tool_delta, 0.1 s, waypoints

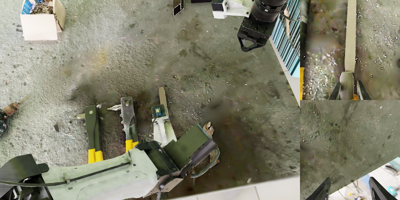R 168 597 472, -15 99 7, 43 0 90, 63. L -47 695 233, -5 84 54, 99 -4 15, 26. Camera 718, -12 88 46, 99 14 0

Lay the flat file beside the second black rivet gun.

R500500499499500500501 L495493511506502501474
